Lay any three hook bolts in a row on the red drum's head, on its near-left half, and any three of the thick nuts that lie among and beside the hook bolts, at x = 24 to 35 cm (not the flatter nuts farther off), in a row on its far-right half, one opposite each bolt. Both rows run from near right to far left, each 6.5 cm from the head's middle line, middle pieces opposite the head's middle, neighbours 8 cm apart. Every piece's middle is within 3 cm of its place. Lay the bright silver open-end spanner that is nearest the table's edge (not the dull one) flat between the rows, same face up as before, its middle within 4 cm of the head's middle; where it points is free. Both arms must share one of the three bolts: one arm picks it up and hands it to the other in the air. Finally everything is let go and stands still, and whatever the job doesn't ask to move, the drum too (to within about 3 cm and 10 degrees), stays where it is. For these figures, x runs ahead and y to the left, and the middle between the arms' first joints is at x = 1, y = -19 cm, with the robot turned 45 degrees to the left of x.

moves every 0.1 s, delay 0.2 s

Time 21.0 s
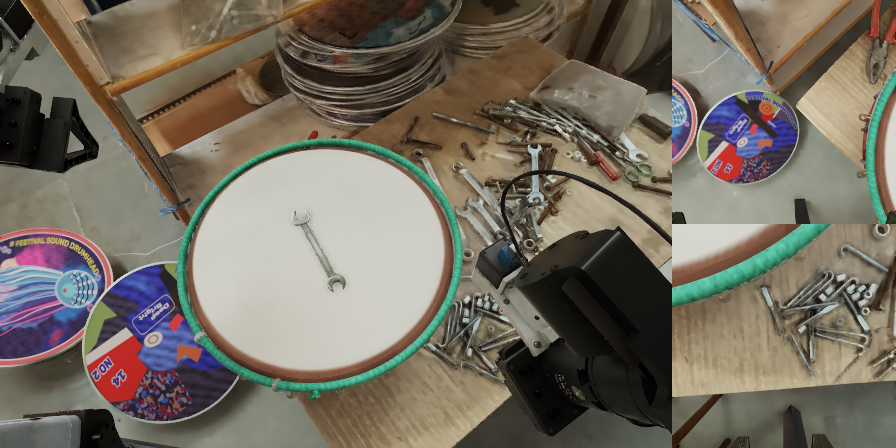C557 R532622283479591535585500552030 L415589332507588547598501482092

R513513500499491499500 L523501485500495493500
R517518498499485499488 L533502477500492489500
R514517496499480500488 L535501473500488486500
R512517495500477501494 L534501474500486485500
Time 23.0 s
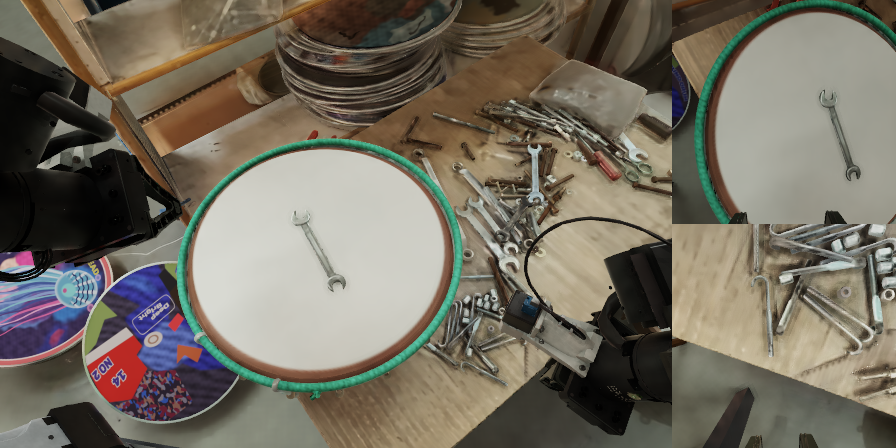C557 R547645285470593521556499583018 L449590309527582551593464509037

R492502497499497503500
R492500497499497503500
R492499497499497503500
R492499497499497503500
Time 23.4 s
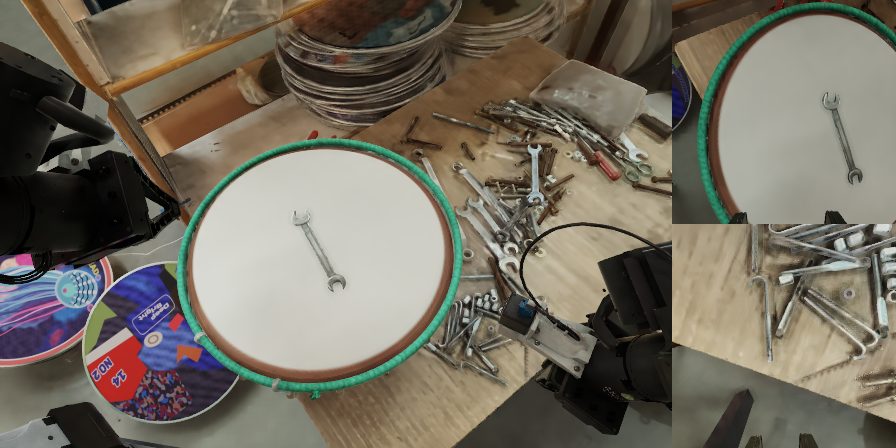C557 R547647285470593521555499583018 L448591309526582552593464510037

R492498497499497503500
R494498497499498502500
R496499498
R498499499
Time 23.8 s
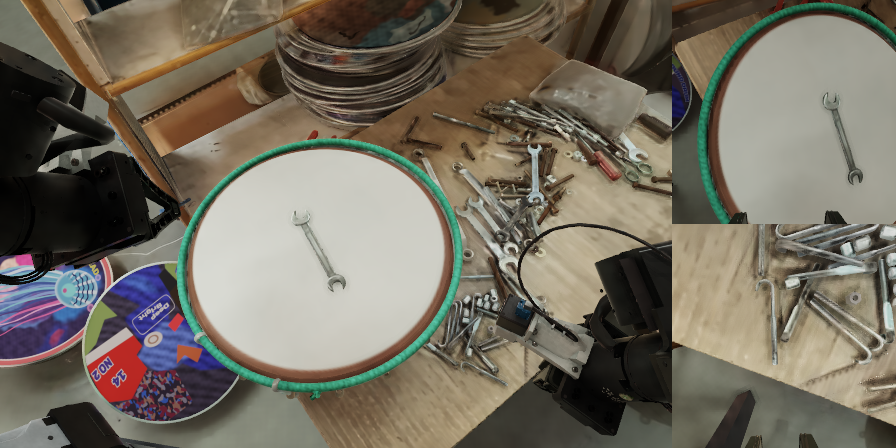C557 R545647284469593520554500584018 L448591309526581552593464510037

hold
hold
hold
R496509502
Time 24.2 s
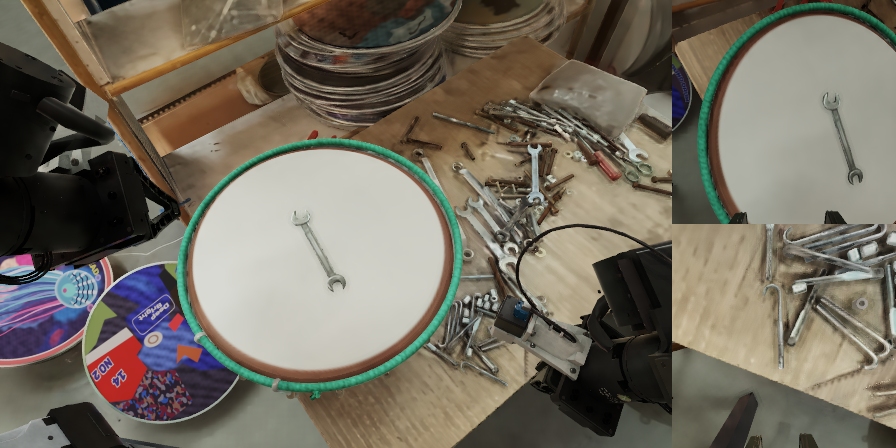C557 R545647284468593520553501585018 L448591309526581552593464510037

R491520505
R490529504499500500500
R494530500
R496526500
R497521500
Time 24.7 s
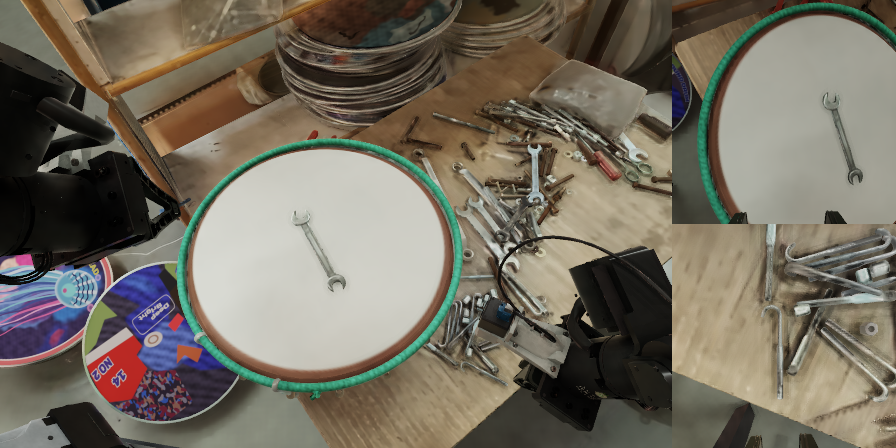C557 R541653286466592520552500585018 L448591309526581552593464510037

R499518500
R501514500
R502512501
R502511501
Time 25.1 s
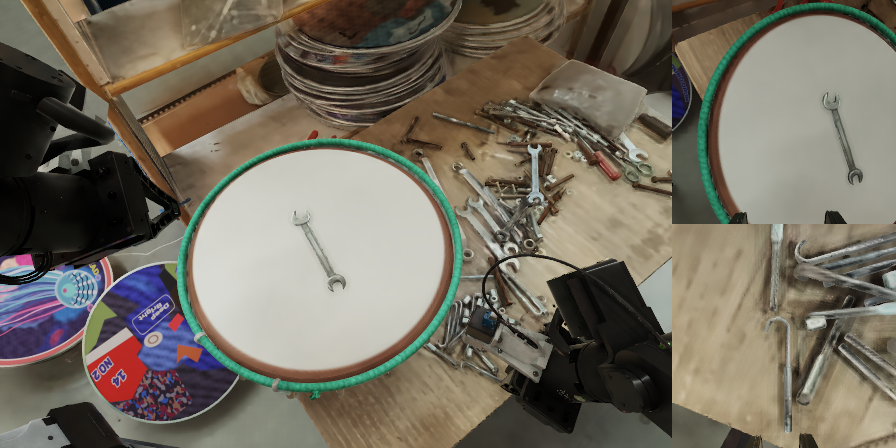C557 R539659287465592519552502585018 L448591309526581552593464510037

R503511501
R503512501
R502512501
R503509500
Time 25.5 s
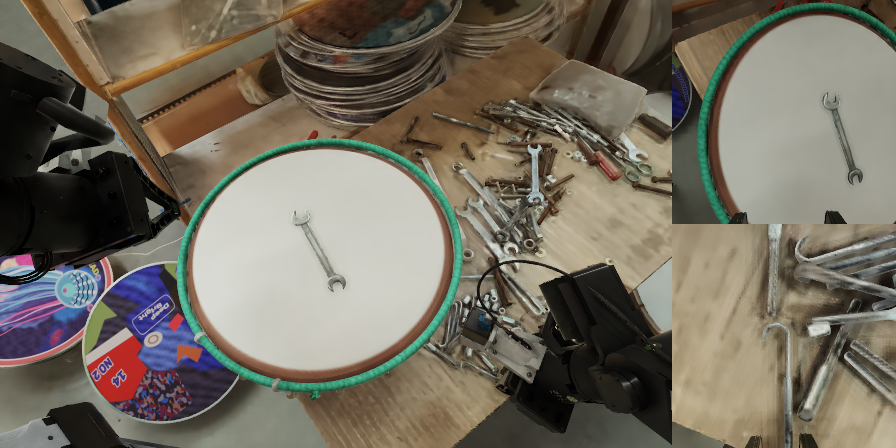C557 R538662287465592519552502585018 L448591309526581552593464510037

R504506499
R504503500
R504503500
R504503501
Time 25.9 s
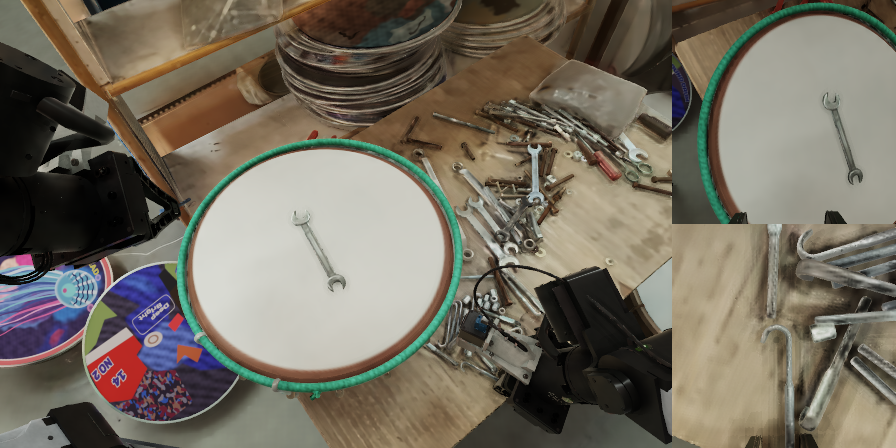C557 R538664287465592519552502585018 L448591309526581552593464510037

R504503501
R503502501
R503501500
R502501500
hold
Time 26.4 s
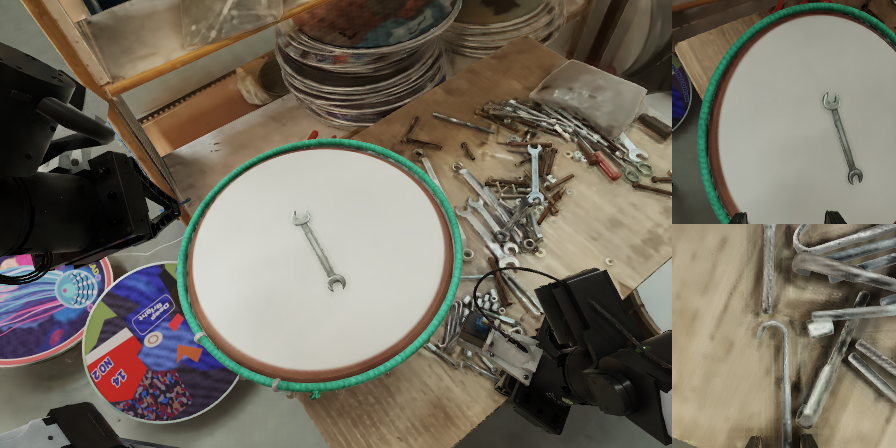C557 R538664287467592519553501585018 L448591309526581552593464510037

hold
R501501500500500499482
R501501500500500499482
hold
hold
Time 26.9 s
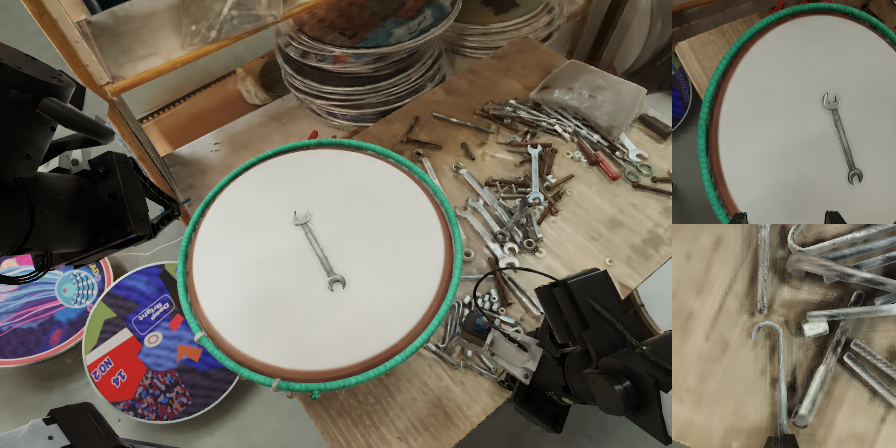C557 R539664287467592520553500585004 L448591309526581552593464510037

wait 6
R498486503505499502498 L508500495500498498500
R496471508511499504498 L516501490500496495500
R496467510512499505498 L514501492500494494500
R495463511509500507498 L517501490500489491500
R495462510504500508498 L523501485500486489500
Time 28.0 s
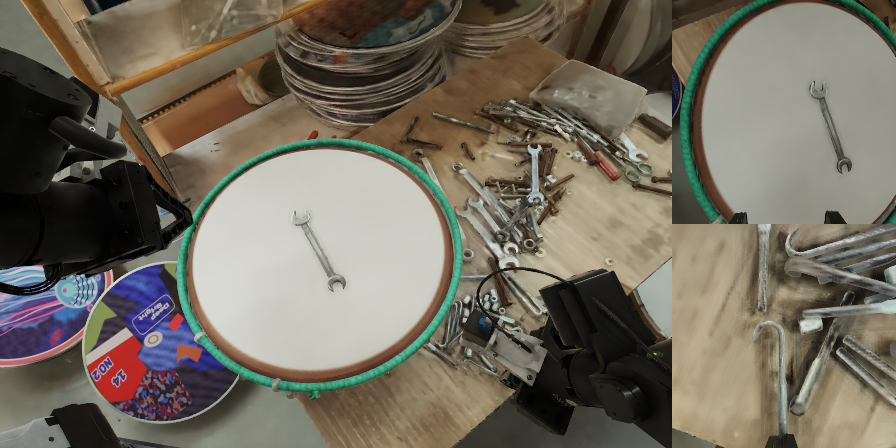C557 R539659288466590526553495585003 L453591306530581551592461508037

R493462514505499509498 L520501487499486490500
R492452513504499512498 L519501490499483489500
R494447503500499513498 L523501490500483488500
R494446503500499514498 L523502490500484489500
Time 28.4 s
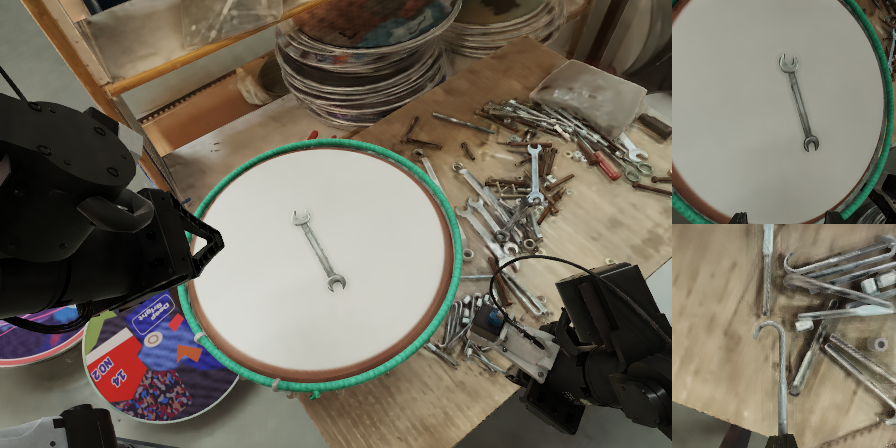C557 R539655287465590524554499584003 L461591299535578552587452513037

R490442503500499517498 L525503490500483489500
R489442499497499518498 L527503489500482488500
R488447500499499516498 L523502492501484489500
R481445504499499517498 L520504498501483488500
